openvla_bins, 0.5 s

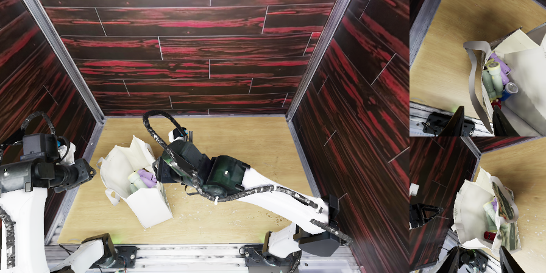R -126 88 594, -66 -3 75, 74 11 66, 46. L -385 127 655, 4 18 98, 90 -43 5, 32. Camera 886, -1 -63 -78

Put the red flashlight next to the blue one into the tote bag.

done
